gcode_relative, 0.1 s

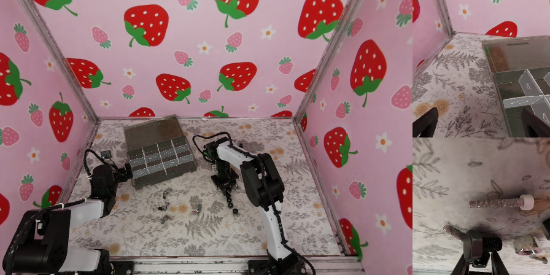R 297 -145 23, -31 -14 -94, 41 -91 0, 27. L 383 332 105, 90 20 -39, 21 -98 -2, 95. Camera -106 -53 892, 63 -1 -78, -1 -100 0

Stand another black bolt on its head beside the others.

T1 G91 G1 X-0.2 Y0.0 Z-0.4 A0.0 B0.0 C0.0 S26.5
